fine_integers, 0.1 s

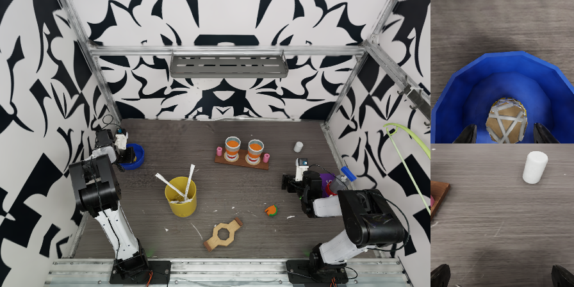R 364 -303 42, 85 -5 -52, -3 -100 5, 91. L 465 447 53, 58 -2 -81, -2 -100 1, 50. Camera -151 59 883, 64 -1 -77, -1 -100 1
36361,-30345,4225,26942,-30,15107,9060,46507,44718,5253,29740,-175,9565,4980

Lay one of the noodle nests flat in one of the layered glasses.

36362,-30345,4227,26942,-31,15108,9060,46822,44482,4017,29890,101,9640,5017
